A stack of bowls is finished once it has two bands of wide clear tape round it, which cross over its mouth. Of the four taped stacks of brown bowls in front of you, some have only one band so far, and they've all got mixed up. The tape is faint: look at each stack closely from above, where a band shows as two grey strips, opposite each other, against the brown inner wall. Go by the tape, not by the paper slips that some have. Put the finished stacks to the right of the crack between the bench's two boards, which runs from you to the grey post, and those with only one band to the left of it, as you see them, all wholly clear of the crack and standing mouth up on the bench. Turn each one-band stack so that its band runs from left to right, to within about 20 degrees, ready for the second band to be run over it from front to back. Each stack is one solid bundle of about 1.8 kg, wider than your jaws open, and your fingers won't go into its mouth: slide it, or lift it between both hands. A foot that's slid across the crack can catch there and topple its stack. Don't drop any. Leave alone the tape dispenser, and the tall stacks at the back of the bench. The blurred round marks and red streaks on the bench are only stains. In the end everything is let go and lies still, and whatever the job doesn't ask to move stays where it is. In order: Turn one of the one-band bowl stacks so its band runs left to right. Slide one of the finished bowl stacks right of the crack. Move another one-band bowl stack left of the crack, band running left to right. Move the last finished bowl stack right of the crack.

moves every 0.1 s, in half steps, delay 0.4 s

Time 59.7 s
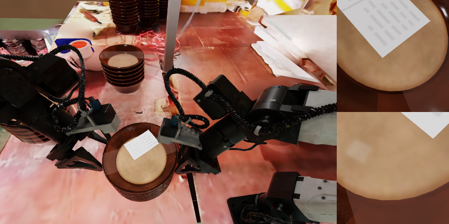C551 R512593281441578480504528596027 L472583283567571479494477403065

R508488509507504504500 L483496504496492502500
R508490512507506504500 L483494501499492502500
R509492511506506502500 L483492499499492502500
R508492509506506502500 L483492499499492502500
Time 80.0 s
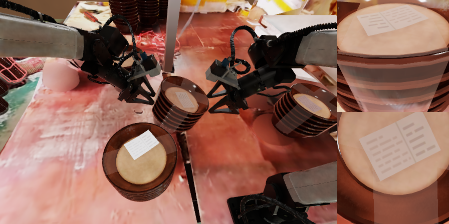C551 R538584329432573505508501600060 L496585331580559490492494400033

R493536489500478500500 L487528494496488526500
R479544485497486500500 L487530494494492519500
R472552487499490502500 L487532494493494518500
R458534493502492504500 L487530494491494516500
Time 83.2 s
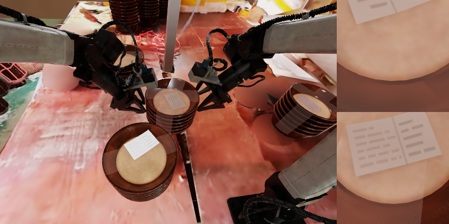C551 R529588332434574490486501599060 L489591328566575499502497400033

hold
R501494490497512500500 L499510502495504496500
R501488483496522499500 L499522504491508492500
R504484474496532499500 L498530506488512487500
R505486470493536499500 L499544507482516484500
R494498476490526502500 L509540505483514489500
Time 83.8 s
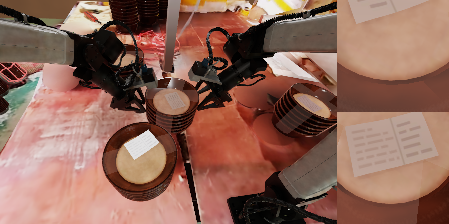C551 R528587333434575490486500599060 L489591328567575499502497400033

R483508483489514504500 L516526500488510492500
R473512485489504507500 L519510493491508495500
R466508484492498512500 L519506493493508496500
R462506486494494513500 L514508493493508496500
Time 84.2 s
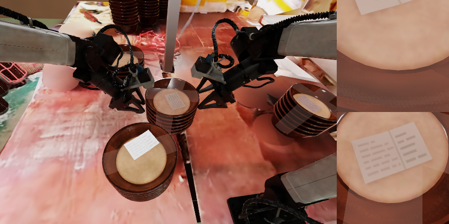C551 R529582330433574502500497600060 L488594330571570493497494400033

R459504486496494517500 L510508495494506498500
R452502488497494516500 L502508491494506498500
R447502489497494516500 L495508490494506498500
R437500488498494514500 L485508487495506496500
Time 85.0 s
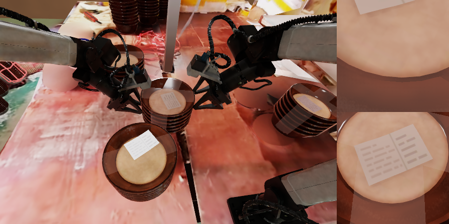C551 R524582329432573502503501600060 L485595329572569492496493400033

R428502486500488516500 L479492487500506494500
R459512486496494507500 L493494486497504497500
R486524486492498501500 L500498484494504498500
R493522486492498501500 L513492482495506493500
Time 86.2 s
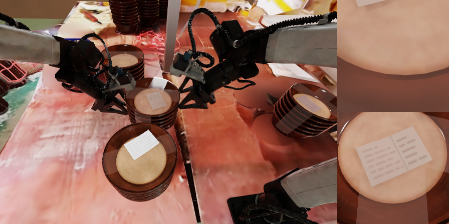C551 R514581329432573503503498600060 L475596329572569492496493400033

R545486462500484518500 L644462460498518472500
R555488466501488517500 L655462463499520473500
R560492472501490514500 L656464468501520474500
R541494477501490514500 L638466470501520474500
R534502484501494511500 L627468477501520474500
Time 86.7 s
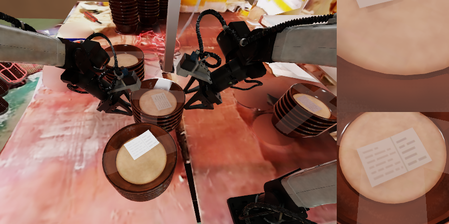C551 R520580328431573503503499600060 L480596328572569492496492400033

R531506492499498510500 L618472479499522476500
R519506493498498509500 L608476481499522476500
R512512492496498505500 L582486483498518480500
R503516490495498503500 L558494484496514486500
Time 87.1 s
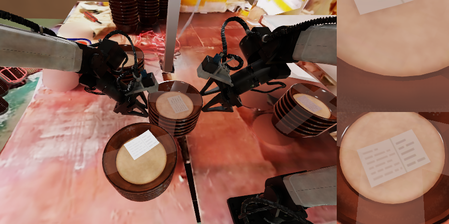C551 R532580326431572503503499600060 L492594326573568492495494400033

R501516490493500502500 L551498483496514489500
R503520490493500499500 L544502485495512490500
R506522490493500499500 L537504487494510492500
R509524489491500498500 L533508489494510495500
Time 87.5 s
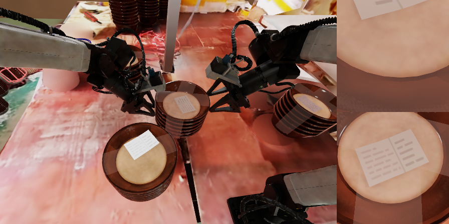C551 R536580326431572504504498600060 L497593327573567492494494400033

R510526488491500495500 L528510489493508496500
R512528486490500494500 L523512491491506498500
R514530486490500494500 L518516491492506501500
R516532485488502492500 L515518492492504501500
R516532485488502492500 L515518492492504501500
R516532485488502492500 L515518492492504501500
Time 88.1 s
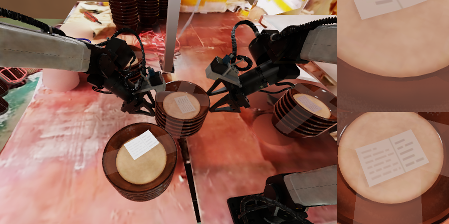C551 R536580326431572504504497600060 L497593327573567491494494400033

R516532485488502492500 L515518492492504501500
R516532485488502492500 L515518492492504501500
R516532485488502492500 L515516492492504501500
R516532485488502492500 L514514493493504499500
R513530485490502494500 L514506493496504499500
R510522488491500495500 L511500493
R506516492493500496500 L511496493
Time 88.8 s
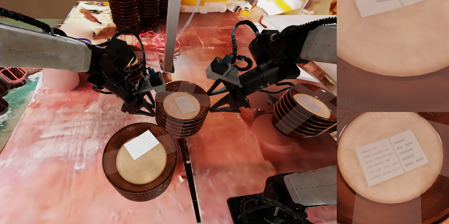C551 R537580326431572504503497600060 L497594326573567490494493400033

R504508495 L509496492
R501504496 L508496494
L507496495
L505498497
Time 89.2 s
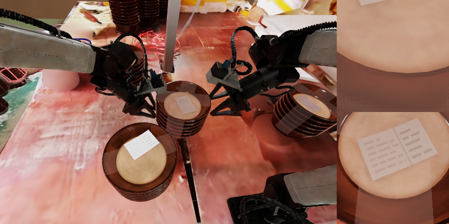C551 R538583325433574503504500600060 L498596326573568488493490401033

L501498498
hold
hold
hold
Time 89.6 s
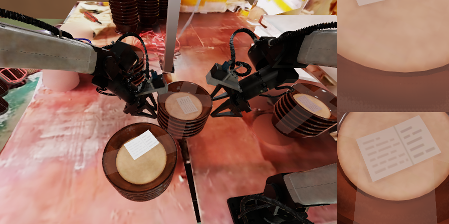C551 R539584324434575501504502600060 L499596326573567488492490401033

R497500500500502500500 L493484502
R494502500500506497500 L487470502498498499500
R482492500502504504500 L511458496501504490500
R469478505507500511500 L533452489504508483500
R472468508513496516500 L549448486505512478500
R474464506516492519500 L565442482506514474500
R493470502514492514500 L577442484509514474500
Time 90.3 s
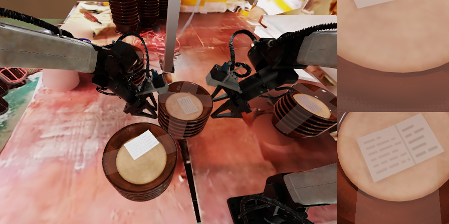C551 R539585324434575500505504600060 L499595325573567487492489401033

R510474498514490512500 L588442489512512473500
R529478493512488510500 L607444491514512475500
R544480495511488509500 L620446497515512473500
R557478501511490509500 L632448502516512475500
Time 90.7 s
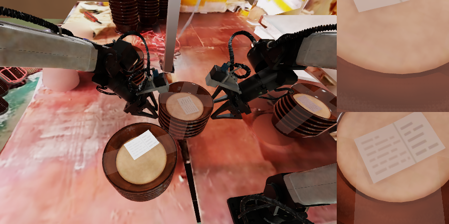C551 R540585324435576501507505600060 L500594324573567485493486401033

R560476509511490509500 L637454506515512476500
R534474513512490510500 L610456507517510477500
R533470520514492512500 L610460510517512477500
R538468527514496514500 L613462509515514479500
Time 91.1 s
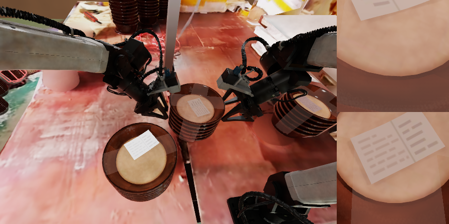C551 R549586322436577501508505600061 L509592323573566484491485401033

R529468525513498516500 L604464510517514480500
R526468528514502514500 L604464507517516480500
R524466534514504514500 L598466505516516482500
R517466536513506516500 L594466507517516480500
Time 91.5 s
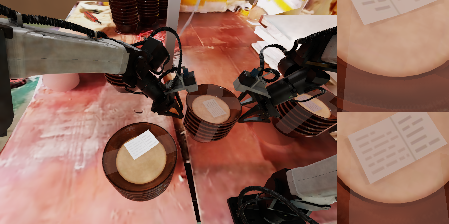C551 R562587323438578501508505600061 L522591325574565482489486402033

R507466535511506518500 L585466504517516480500
R491470526510504516500 L552476500513510488500
R485472521508502515500 L529486503509506492500
R484474515507500514500 L509496505508502497500
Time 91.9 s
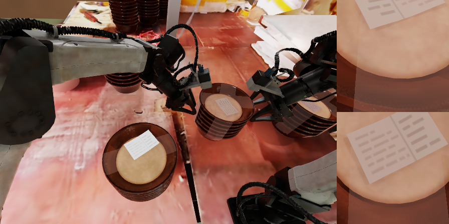C551 R572587325439579505512504599061 L532591329575564482485489402033

R488476514505500512500 L496504507507500501500
R491478511505500510500 L489510509505498504500
R491478511505500510500 L487510510503498505500
R497476510505502510500 L480508512503496505500
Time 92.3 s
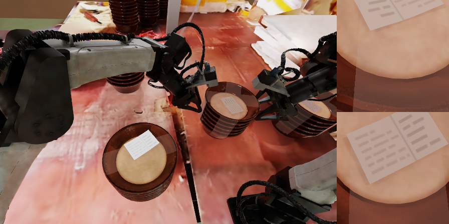C551 R574587325440580506513503599061 L534591330575564481484489402033

R501472508505506510500 L473506514503496505500
R506472508503508508500 L467506514503494505500
R510472506503508505500 L463504516505492507500
R512472508503508505500 L459500517505492507500
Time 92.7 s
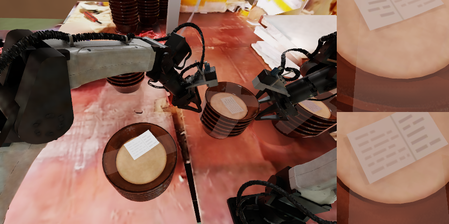C551 R574587325439579505513503599061 L534591330575564481484489402033

R512472508503508505500 L457488526508490506500
R509472508505508504500 L457478532510490503500
R503474508505506504500 L458478530510490503500
R499476507 L462476526510490503500
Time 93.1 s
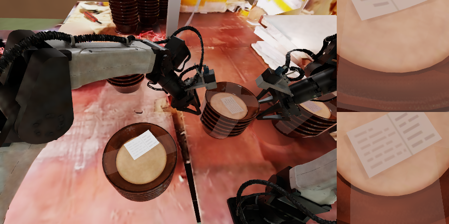C551 R576586325438578508516503599061 L534593329574564479484486402033

R496476507 L465472528513490503500
R496476507 L466468531513490503500
R496476507 L467468532513490503500
R496476507 L467470532513490503500
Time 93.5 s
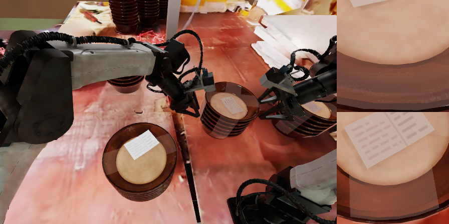C551 R577585325438578509519503598061 L533594328573564477484484403033

R498480506 L468474531513490503500
R497486503 L474486528510492503500
R499490502 L484500518506494505500
R500492500 L494512508
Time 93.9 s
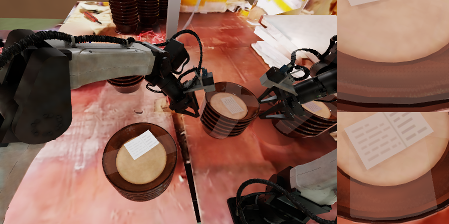C551 R577584326438578510519503598061 L532593328573564478484484402033

R502494501 L500512500
L503510497
L503510497
L504508495
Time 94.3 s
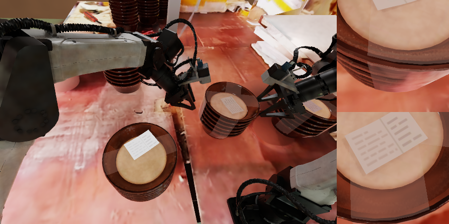C551 R577583326437577511520502598061 L528589332574566484488490401033

L504508495
L503508497
L501508498
L501508498
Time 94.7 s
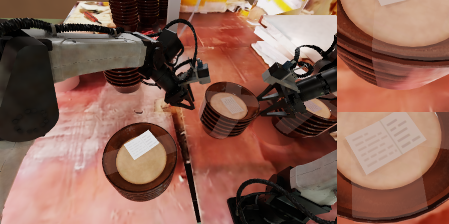C551 R577582326437577512520502598061 L528590332573567485489490401033

L501508498
L501506498
L501506498
L500506500
L500506500
L500506500
L501506498
L501506498
R502480501503502497500 L501478498
R502460501505506494500 L500448500
R500434500511510491533 L502404501500500497540
R497422495511512491533 L502370501504500495540
R495432493504514493517 L482378493501494498540
R497448495497516495500 L462400483495490503522
R497470495493516496500 L453428478491488508512
R495488496487516497500 L433420480496482507500
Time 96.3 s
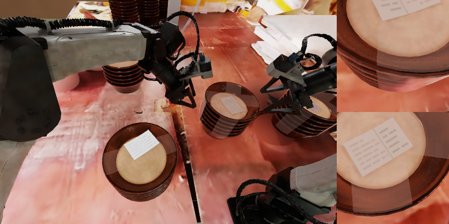C551 R578575328441578519523494597084 L529582333573566485489491401062

R497498497484518494500 L415408486503476505500
R499502502484518491500 L407410486506472505500
R500504503485518490500 L404420492506470505500
R502502507486520488500 L406438493506468505500
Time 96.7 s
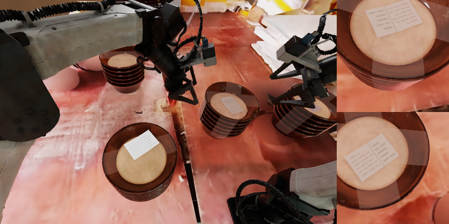C551 R578565328445579527531490594093 L527574331572568484491486401093

R503502508489520488500 L412452496506468505500
R505502512490522487500 L412458499508466506500
R508502515493522486500 L412454501512466505500
R510502519496522486500 L415456501512468505500
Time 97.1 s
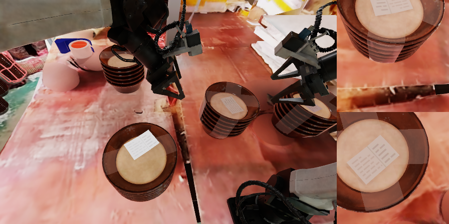C551 R577564327449582525540496592093 L513566327570571490502484401093

R512502523499522486500 L416460502513466503500
R513502524499520486500 L424464503513468503500
R512504526500518487500 L432470503513470503500
R512504526503516487500 L444468507514474502500
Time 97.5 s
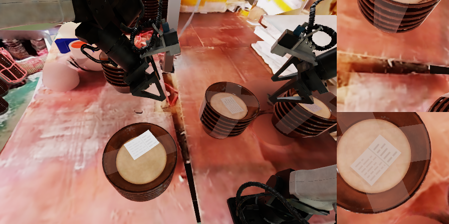C551 R576563326453585524549502587093 L499566324566575497517481403093

R513502524505512488500 L458470509513480500500
R512502523506510487500 L465470510514482499500
R512504523506508490500 L468472510514484499500
R510504525508506488500 L468472507514484499500
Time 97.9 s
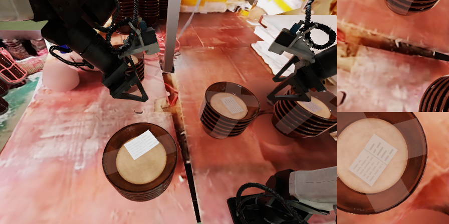C551 R576563326458587524558505581093 L487565321562578506532481407093

R510504525508506488500 L471468509514486499500
R510506525508504488500 L471468509514486499500
R512506523506504490500 L472470511514486499500
R512506523506504490500 L471472507514486499500
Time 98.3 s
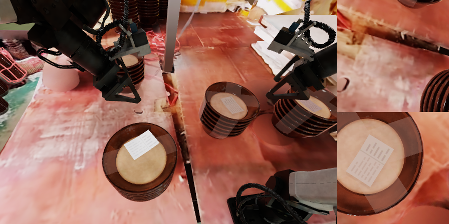C551 R576563326460588526562505578093 L484566321561579508536481409093

R509506521506502492500 L477470509514488499500
R507506516505502494500 L484468510515490497500
R505506510 L488466511515492497500
R502506501 L490468512515492497500
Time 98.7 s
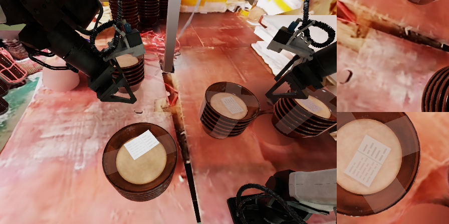C551 R576563327463589527564504576093 L480567320559580510541482410093

R500506497 L490466512515492497500
R497506495 L490466512515494497500
R498504496 L492470509513494498500
R497502497 L495482506507496498500
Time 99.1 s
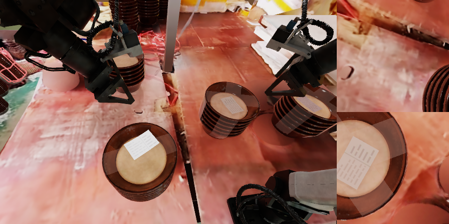C551 R577563330466589530565499576093 L480567320559580511542482411093

L498496506
L500504503
L499504502
L500504500
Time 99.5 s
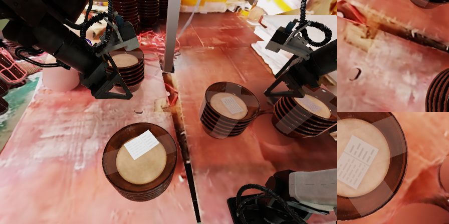C551 R577563329466589529565500576093 L478562321560578518544487411093

L500504500
L501504498
L500504500
L501504498
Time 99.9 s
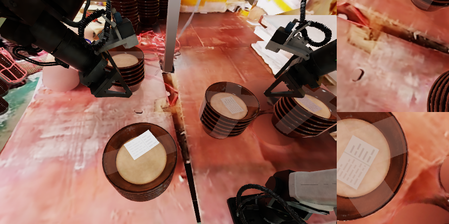C551 R577563329466589529565500576093 L478562322559578518544487411093

L501504498
L501504498
L501504498
L500504500
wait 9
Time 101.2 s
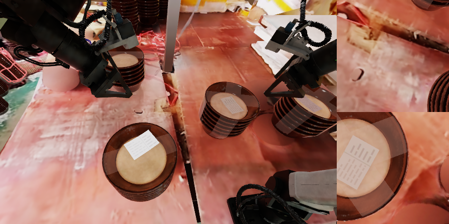C551 R577563329466589529565500576093 L478562322559578518545487411093

done
